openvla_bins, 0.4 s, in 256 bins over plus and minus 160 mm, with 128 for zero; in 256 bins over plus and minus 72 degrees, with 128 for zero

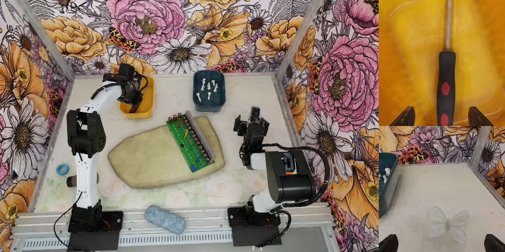R 273 -33 964, 19 -66 73, 98 13 -14, 92. L -274 -124 1056, -2 15 99, 94 34 -4, 54. Camera 919, 1 -50 -86

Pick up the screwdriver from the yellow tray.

128 128 128 128 128 128 255 132 131 138 128 124 133 123
